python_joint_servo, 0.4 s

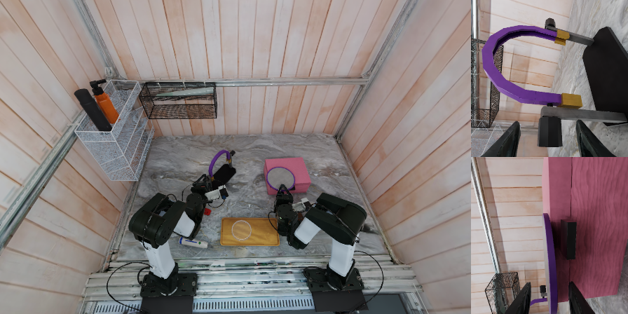R joints 45 108 20 78 52 99, 338 -155 100, 98 -13 -12, -12 2 -99, 38. L joints -23 104 20 77 -14 73, 387 182 111, 98 -16 -13, -17 -24 -96, 57. Camera -115 59 895, 63 -1 -78, -3 -100 -1
right.servo_j([0.782, 1.893, 0.347, 1.364, 0.911, 1.723])
right.gripper.move(0.038)
left.servo_j([-0.405, 1.819, 0.344, 1.349, -0.242, 1.278])
left.gripper.move(0.057)

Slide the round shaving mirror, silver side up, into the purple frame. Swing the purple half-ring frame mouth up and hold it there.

right.servo_j([0.772, 1.926, 0.372, 1.381, 0.894, 1.706])
right.gripper.move(0.039)
left.servo_j([-0.390, 1.831, 0.355, 1.339, -0.225, 1.282])
left.gripper.move(0.056)
